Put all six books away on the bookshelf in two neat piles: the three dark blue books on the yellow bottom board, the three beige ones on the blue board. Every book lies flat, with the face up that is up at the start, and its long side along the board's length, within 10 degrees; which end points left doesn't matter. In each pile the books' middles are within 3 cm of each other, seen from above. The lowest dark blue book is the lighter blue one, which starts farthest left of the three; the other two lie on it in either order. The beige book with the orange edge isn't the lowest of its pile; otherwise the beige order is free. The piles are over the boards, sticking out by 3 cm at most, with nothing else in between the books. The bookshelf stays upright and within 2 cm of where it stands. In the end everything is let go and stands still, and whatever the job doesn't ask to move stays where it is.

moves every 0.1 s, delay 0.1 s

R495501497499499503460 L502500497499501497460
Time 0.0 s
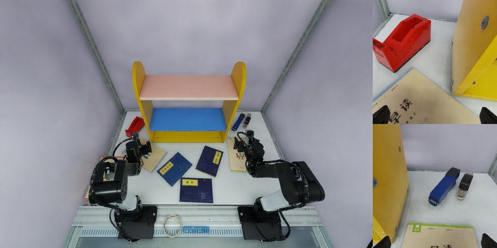C550 R588688387503526596600494498092 L431697382495544590599493509092

R490502493497498506460 L505500494497502493460
R486503490496497510477 L507500492497503491478
R484503487495497512500 L508497491497503489500
R480504485494497515500 L512497488496504485500
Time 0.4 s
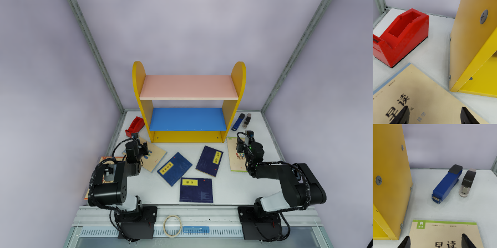C550 R586689385501528596600499499051 L431698381498547588599489508051

R476506482492497517500 L515498484494505482500
R470506479491497521500 L519498478492506479500
R466506476490497523500 L522499474490507476500
R464507475489498524500 L525501469488507474500
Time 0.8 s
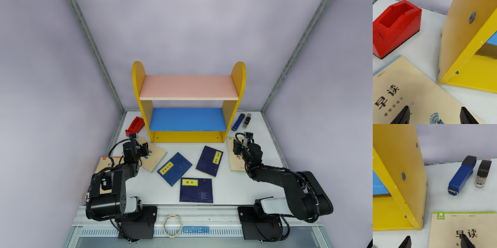C550 R578688380493532594599515503050 L435696377509549586596474505051

R463508474488499524500 L527505464486507473500
R463509474487499524500 L529508461484506473500
R465510474486500523500 L530511458483506473500
R478509481489502517500 L524511467486505479500
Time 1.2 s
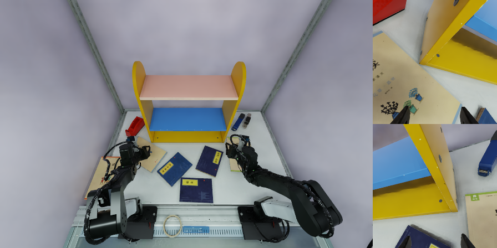C550 R564688372478537590592538507050 L441694369525554581588453504051

R477508483489503517500 L524510467487505480500
R473505483489503518500 L524507467487505480500
R475502486492502515500 L521504471490504483500
R474500487492502516500 L522504470489504482500
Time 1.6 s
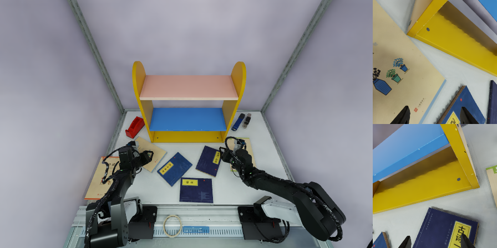C550 R554691366470543585585553503050 L446696360537557573579439507051

R471499489491503517500 L524506467488505481500
R473498491492502515500 L521506470489504483500
R470500490490502515500 L522506468489505482500
R470504488489503516500 L524507466488505481500
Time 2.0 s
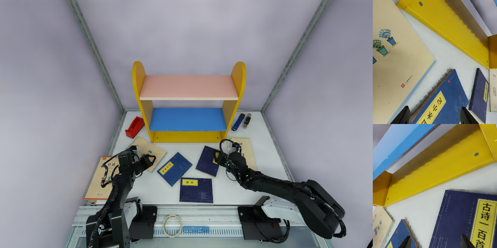C550 R544692361462546580576565499050 L452697353548556567570429510051

R473504489490502514500 L521507470489505483500
R471506488489502514500 L522508469489505482500
R469504488488502516500 L522509469489506481500
R471502491490502514500 L519507472491505484500
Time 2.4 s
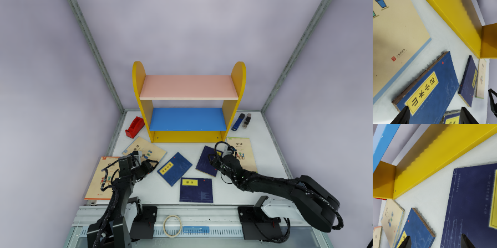C550 R535696355455550574567573491050 L457699345558555560560421515051

R470504489488501515500 L519508473491506483500
R467506489486501517500 L519510473491507482500
R471503491489501514500 L515509478492506484500
R469505490487500515500 L513509481494506485500
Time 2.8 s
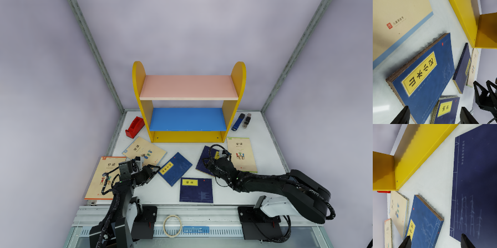C550 R527701350449555566559578480050 L460703338567551554549415520051

R468507489485501516500 L510508486497506487500
R469512489482501516500 L507513490499505490500
R472516489481501515500 L505516495501504494500
R482508496488502511500 L504512498504503497500
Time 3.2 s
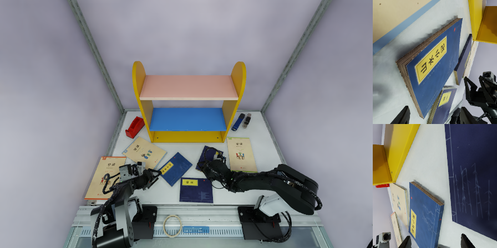C550 R520706346444560557550580466050 L462709333574549547540413529051

R488501500495501507500 L504508501506502498500
R491494502500500505500 L503503504507502499500
R492493503501500503500 L503504504505502498500
R493494503 L504503505503501498500
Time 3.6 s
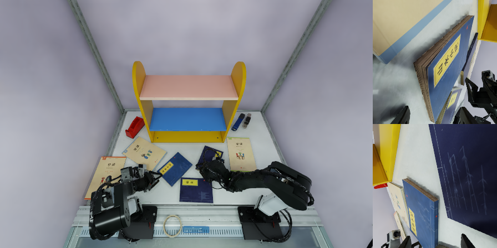C550 R518709345441561553545579459050 L462714333574548547539412528050

R494495502 L506505505
R494495502 L508505507
R495496502 L508505510498498500500
R496497501 L506503522498496501500
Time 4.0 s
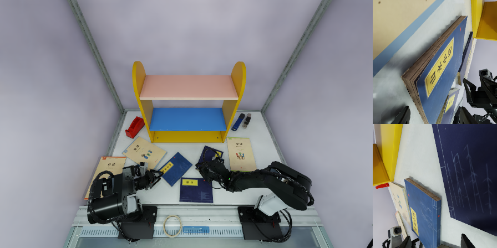C550 R517708345441560553544580459050 L465714336577544547538410523050

R498499501 L505501533499494501500
L501500529500494502500
L502500535500491502500
L504501540499490502500
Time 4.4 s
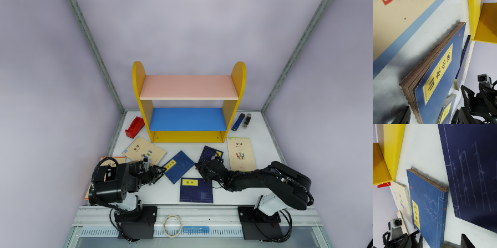C550 R516708345440560553544580459050 L468714342577544547537410523049

L505501537499491502500
L506501541499487502500
L507502541498484501500
L507502535498486500500
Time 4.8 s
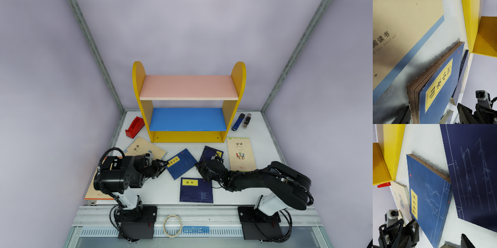C550 R516708345440560553544580459050 L471714353573545551536410526049

L512503534498487500500
L518504532497487501500
L525505530497491501500
L525507524495494501500
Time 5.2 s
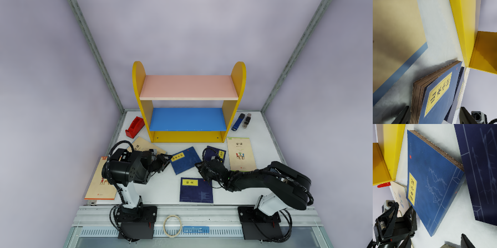C550 R516708345440560553544580459050 L477714363568545558535411528049

L517508516495496501500
L512508509495498501500
L503502502495500500500
L497496498496501499500
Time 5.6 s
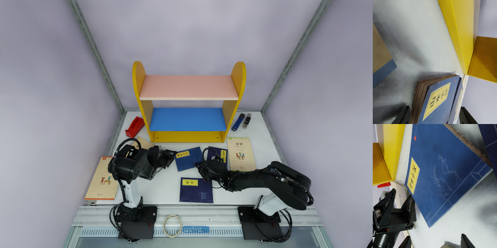C550 R516708345440560553544580459050 L482714369566546560534411530049

L493492495495500500500
L492487493495500500500
L495483488494499503500
L499483483491498506500
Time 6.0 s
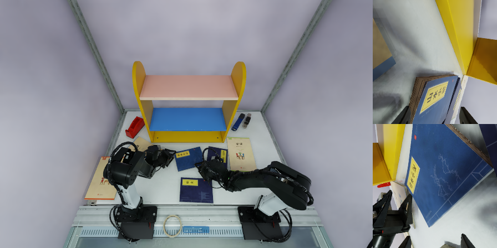C550 R516708345440560553544580459050 L481711368565548559534412533049

L507488472489497510500
L514494464487496513500
L512501468487496512500
L511506470487494512500
